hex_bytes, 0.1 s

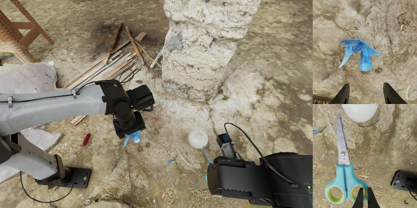R 193 486 44, -1 98 18, 98 -3 19, 8. L -113 535 206, 3 100 -5, 92 -1 40, 52. Camera 622, -3 84 54, 100 4 0

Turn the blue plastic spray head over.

7FB80F7FC7F37FD803FFF7FC8018248027FC7F1709
